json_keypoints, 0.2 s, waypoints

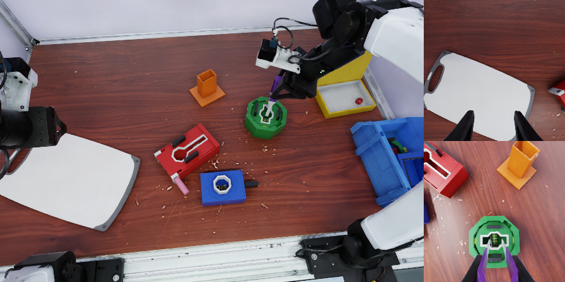R 364 -181 149, 16 49 -86, 95 -31 0, 30. L 273 307 197, 47 -1 -88, 0 -100 1, 47. Camera 10 11 617, 44 -5 -90, -9 -100 0
{"right": {"points": [344.7, -239.6, 252.4, 340.3, -173.4, 149.3, 387.9, -189.0, 149.5]}, "left": {"points": [216.2, 307.4, 302.5, 272.4, 273.1, 196.8, 272.7, 340.1, 196.4]}}

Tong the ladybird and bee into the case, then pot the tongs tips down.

{"right": {"points": [346.1, -239.6, 250.9, 341.9, -173.6, 147.8, 388.2, -188.7, 147.8]}, "left": {"points": [216.2, 307.5, 302.4, 272.4, 272.8, 196.7, 272.7, 340.4, 196.3]}}
